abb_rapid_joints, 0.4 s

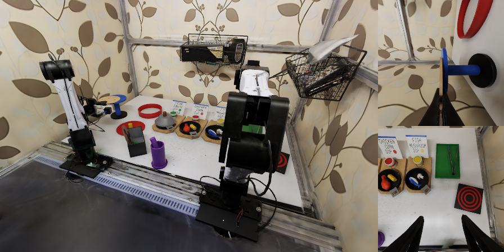R joints 4 55 56 -56 2 3, 251 -297 201, 56 0 -83, 0 -100 0, 68. L joints 50 105 17 85 53 92, 313 474 126, 100 -4 -4, -4 0 -100, 4. Camera -390 -300 533, 80 29 -52, 34 -94 0
T_ROB_R: MoveAbsJ [3.8,55.3,55.7,-56.3,2.3,3.0], vmax, fine, tool0;
T_ROB_R: g_MoveTo 68.0;
T_ROB_L: MoveAbsJ [50.1,104.7,16.6,84.9,53.2,92.3], vmax, fine, tool0;
T_ROB_L: g_MoveTo 4.0;

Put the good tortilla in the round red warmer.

T_ROB_R: g_MoveTo 68.3;
T_ROB_L: MoveAbsJ [50.2,101.3,16.4,84.4,53.2,92.5], vmax, fine, tool0;
T_ROB_L: g_MoveTo 0.0;
